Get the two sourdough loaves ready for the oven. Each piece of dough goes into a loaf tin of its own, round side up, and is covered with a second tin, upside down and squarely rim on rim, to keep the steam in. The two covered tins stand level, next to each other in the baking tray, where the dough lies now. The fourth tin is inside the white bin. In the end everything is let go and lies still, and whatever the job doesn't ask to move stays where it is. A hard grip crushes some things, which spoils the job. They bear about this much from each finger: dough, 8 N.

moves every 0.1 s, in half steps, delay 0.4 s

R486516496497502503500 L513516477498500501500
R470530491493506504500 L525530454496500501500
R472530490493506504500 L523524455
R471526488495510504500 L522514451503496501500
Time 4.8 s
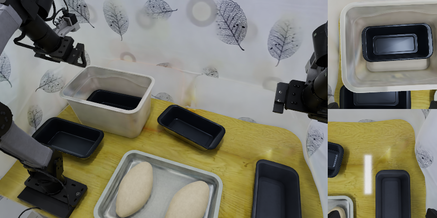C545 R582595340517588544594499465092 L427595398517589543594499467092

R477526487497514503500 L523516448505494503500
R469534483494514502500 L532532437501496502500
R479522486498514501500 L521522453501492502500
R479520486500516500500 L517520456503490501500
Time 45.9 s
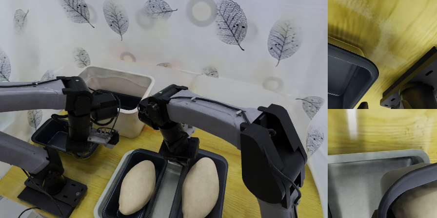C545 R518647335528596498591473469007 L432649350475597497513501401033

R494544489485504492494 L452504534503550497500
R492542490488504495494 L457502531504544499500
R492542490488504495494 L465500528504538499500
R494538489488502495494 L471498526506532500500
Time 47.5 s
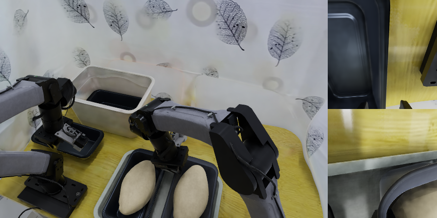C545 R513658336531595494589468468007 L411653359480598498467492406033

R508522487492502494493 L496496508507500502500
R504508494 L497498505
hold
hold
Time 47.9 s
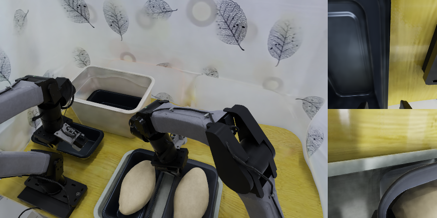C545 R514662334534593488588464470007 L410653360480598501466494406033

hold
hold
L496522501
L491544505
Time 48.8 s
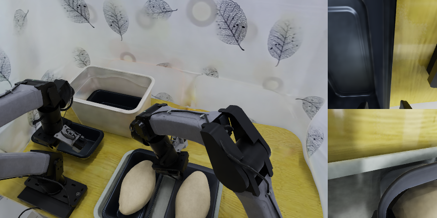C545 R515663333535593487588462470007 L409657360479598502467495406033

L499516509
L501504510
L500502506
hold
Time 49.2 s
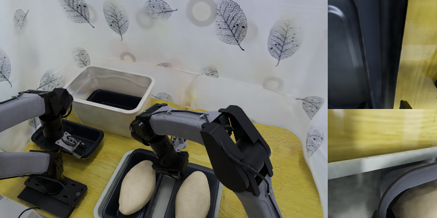C545 R515663333535593487588462470007 L407665360479598503467496406033

hold
R499500503501500502517 L499502498500498500491
R499500503500500500517 L500500500500498500491
R499500503500500500514 L500500500500498500482
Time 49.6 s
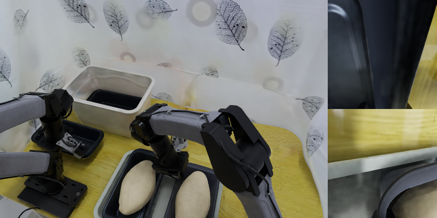C545 R515663333535593487588462470007 L407665362479598505466497406033

L499500498500498500483
L499500498500498500486
L502500493497500499488
L501500491496500499492
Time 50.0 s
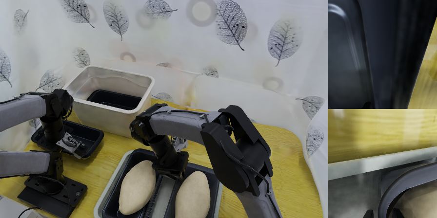C545 R515663333535593487587463469023 L407665362479598504466497406020

L501500491496500499492
L501500491496500499492
L501500491
R492484502501498502500 L499478485
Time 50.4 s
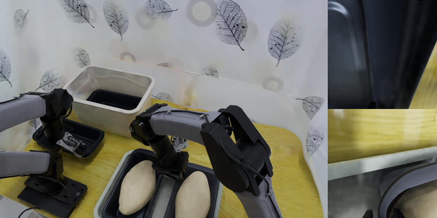C545 R515663333535593487587463469023 L407665363479598506467498406017

R487468504501498504500 L499456477
R483446506506496506500 L521430460491500492490
R485430501506492506500 L541418438483500487489
R491410492511484509510 L576416423471498476491
R494388494517478513509 L602416420465496465493
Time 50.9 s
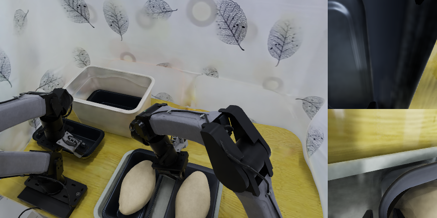C545 R514662334534593488588464468023 L407663364479598507467500406014

R498378494522474516519 L607420440472488461495
R503378497524474515515 L599430449476484459495
R508390499525472511508 L590442448472482461494
R512396498524472509516 L591446449474484460493
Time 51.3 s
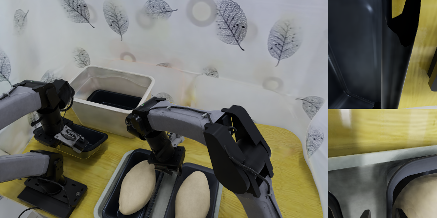C545 R510655334530595493590469471032 L416651358487599503462497408007

R512394498526470510516 L594444453475486456493
R512400498525472511509 L585448458480488458494
R512392498527472512516 L585448458479488456494
R514390498530470513515 L589444456479490454494
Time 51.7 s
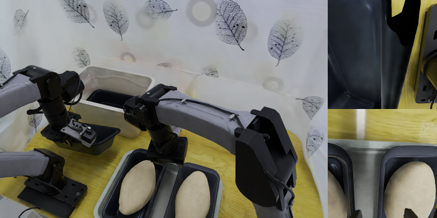C545 R510641334522597505595480478053 L429643353504600494465495407007

R513402500526474510508 L580448461482490457494
R514392498530470513513 L586438460480490452494
R512382498532468515513 L594430459478490446494
R513372496535464518510 L605410460478490438494
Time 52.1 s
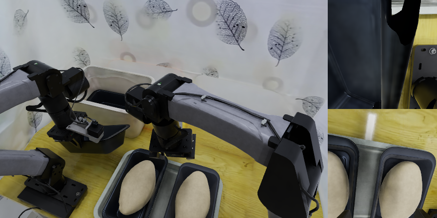C545 R510629333514598516599488488076 L439638348520597485467493406007

R513364496540464521500 L610396464478488432494
R516364493540464521500 L612382468477488430494
R515366493540464519500 L610372470475488428494
R513366494540462519500 L608362471475490428494
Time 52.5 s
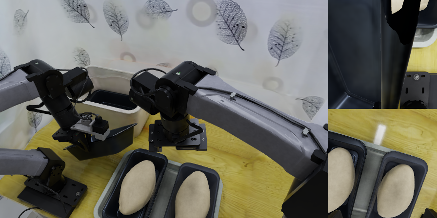C545 R511615332504596528600496501089 L448633341535590476469486406007

R512368492540464519500 L605354472474490426494
R511402494532472513500 L582378480483496440494
R511400490532472515500 L578372481482498439494
R511394488533470517500 L578362481483500434494
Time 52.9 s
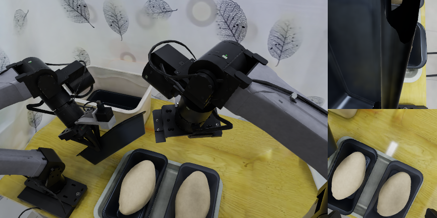C545 R513598331488590541598505518091 L460622337556577469474482405007

R508376487539466523500 L584348479482502426494
R508396487532474521500 L563368481490504436494
R508396485531472524500 L561370480487506435494
R502394487533470525500 L559374481485508435494
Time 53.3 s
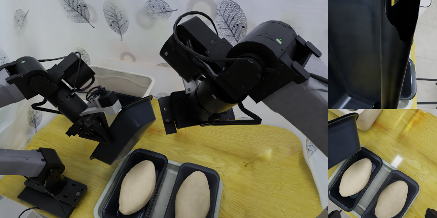C545 R514586330478584549595506531091 L470613335571562466477475406007

R499386485536466526500 L562362478483510428494
R498384488539464529500 L560346478483510423494
R497402490534472527500 L542360480491512434494
R492404494535470529500 L535352478492512431494
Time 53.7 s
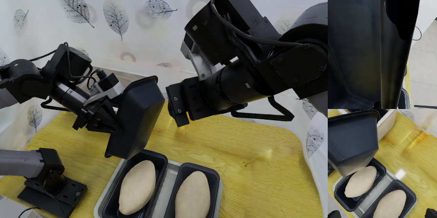C545 R515574328466576555589508544091 L478602334583543465476472407007

R480412502534472527500 L529348480494510430494
R475414508535474529500 L526352477493510433494
R473418507533476529500 L519356481496508436494
R478424505530482526500 L508378485501506445494
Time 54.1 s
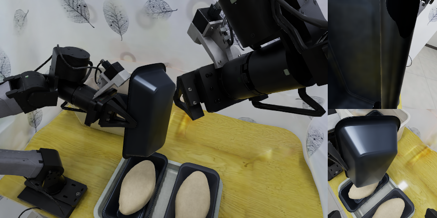C545 R517566327456570556583508556091 L487592334590522463472465411007

R479440507524488524500 L503390489503504451494
R480452509521490520500 L501400489504502454494
R481458513519494519500 L498404488505502456494
R483456512519494519500 L496410487505502458494
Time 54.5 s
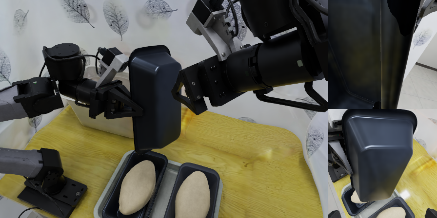C545 R515561328447564556577508563091 L491580332592501460463464414007

R485452511519496519500 L491410486505502458494
R485454511519496519500 L489416487506500460494
R485456511519496519500 L490420489507500462494
R483460512518496517500 L490420489507500462494
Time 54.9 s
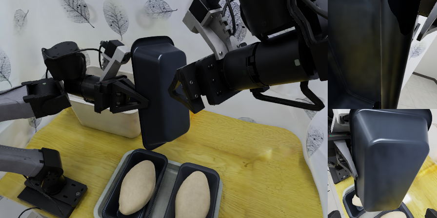C545 R513562329446563556576508565091 L494576333591494460460462416007

R486456509518496517500 L488424489507500464494
R488452508519496519500 L486430488508500468494
R489452506518496517500 L482434485511500469494
R491454505518496517500 L482438485512500471494
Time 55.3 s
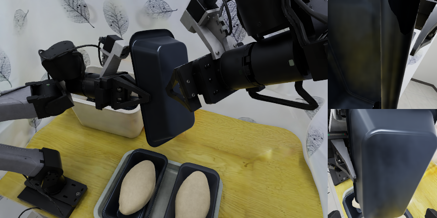C545 R512563330446563556576508565091 L495573333591487460458463417007

R491454505518496517500 L482440485512500471494
R491454505518496517500 L483440487512500471494
R493454504516496516500 L483444487510500474494
R493460504513496515500 L484450490510500478494
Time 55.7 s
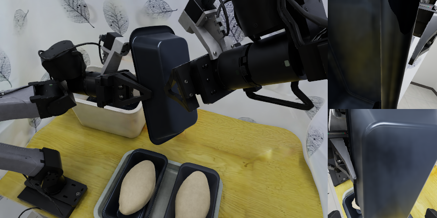C545 R512563331445562556576509565091 L495571333591485460458463417007

R493472504510498511500 L485460492508500480494
R493480504507498508500 L487466494508500485494
R495490504 L490472495506500487494
R497498503 L492482496504500492494
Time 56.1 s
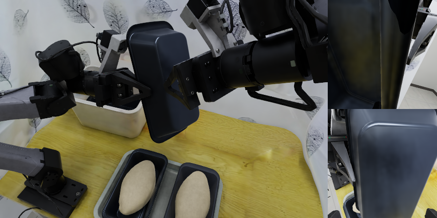C545 R511560331442557558574509566091 L495568332590481460456467417007

R499504503 L493486498
R501506502 L495492497
R501506502 L497494499
R501506502
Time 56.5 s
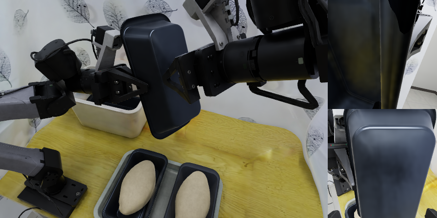C545 R510556331439552559573509567091 L494565332588477459454471416007

R500504500
R500504500 L503504501
R500504500 L503504501
R500504500 L503504501
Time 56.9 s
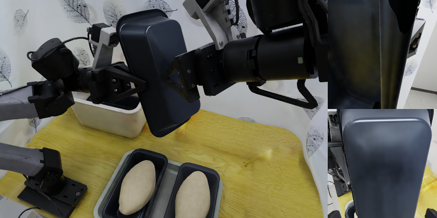C545 R510557331439552559574510567091 L493563331588476459453473416007

R500504500 L503504501
R500504500 L503504501
R500504500 L503504501
L503504501
L503504501
R498510507498496501500 L503504501
R498514513497490505500 L503504501
R497516518497484509500 L503504501
R494502515501480515500 L503504501
R490488508504476520500 L503504501
R486482502507474521500 L503504501
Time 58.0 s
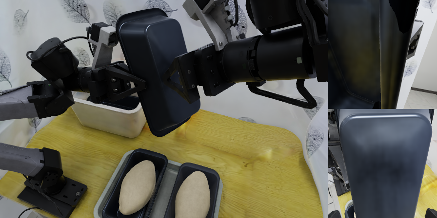C545 R511560333440555558573510567091 L493563331588476459453473416007

R484478497507478516500 L503504501
R482476491509484514500 L503504501
R480474485509490510500
R482478483506494506500
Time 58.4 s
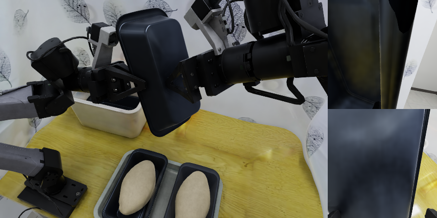C545 R511564337434555551569517571091 L493563331588476459453473416007

R483478480508498506500
R481478481508500504500
R489480491509510501500
R493482498510520499500
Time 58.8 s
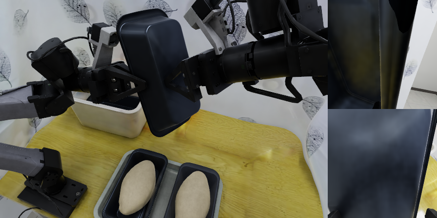C545 R510564337430553548565518574091 L493564331588476459454473416007

R494482500511524496500
R494482502511526496500
R499480503509520501500
R504478505508514504500
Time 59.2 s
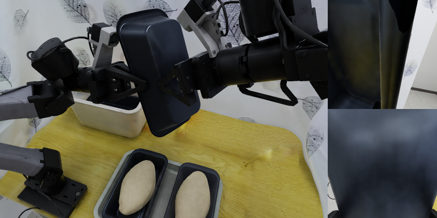C545 R507564336432553550566514574091 L493564331588476459454473416007

R504478505504510507500
R501478504504508507500
R501478502504506507500
R501478502504506507500
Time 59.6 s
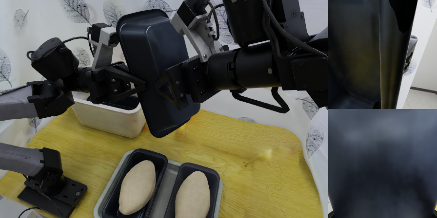C545 R507565335439555557572509569092 L493564331588476459453473416007

R501478502504506507500
R501478502504504507500
R501480502504504507500
R500482500504502505500
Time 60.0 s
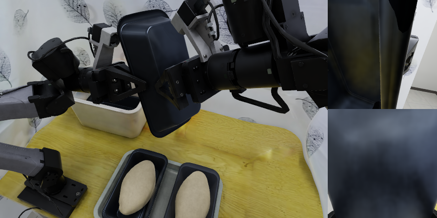C545 R507565336439555558572509568092 L494564331588476459453473416007

R500488500
R502492499
hold
hold
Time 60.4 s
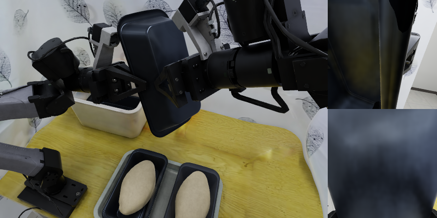C545 R507563336439553559574510567092 L494564332588476459454473416007

hold
R502502499500500500491
R502502499500500500491
R499502498500500500482
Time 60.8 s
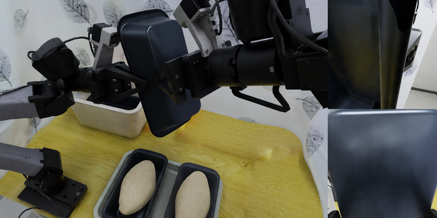C545 R507562336439551560574510567092 L494564332588476459454473416007

R499502498500498500482
R499502498500498500491 L497500499500500500530
R499502498500498500491 L497500499500500500530
R499502498500498500491 L497500499500500500522
hold
